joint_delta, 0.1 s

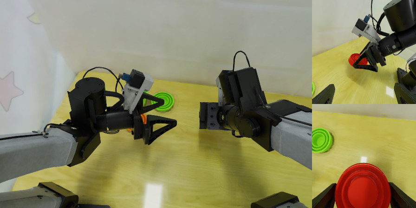R joints 21 64 32 -23 4 17, 270 -140 91, 56 14 -82, 7 -99 -11, 75. L joints -21 72 16 40 52 -8, 228 -1 162, 27 -95 -17, -88 -31 36, 92. Camera -48 0 594, 57 5 -82, 5 -100 -2

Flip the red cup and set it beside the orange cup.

R379504568441233569483 L499503499502497499500
